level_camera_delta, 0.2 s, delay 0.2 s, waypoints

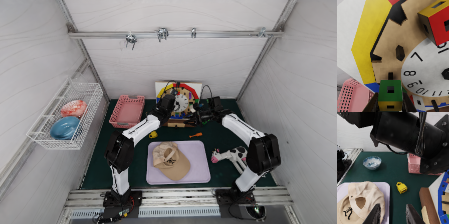R 98 630 468, -97 26 -2, -3 -1 100, 35. L -18 630 622, -3 38 93, 86 48 -17, 25. Camera 881, 0 77 64, 100 0 0

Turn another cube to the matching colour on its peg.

R500500500500500500501 L499501505499499501490
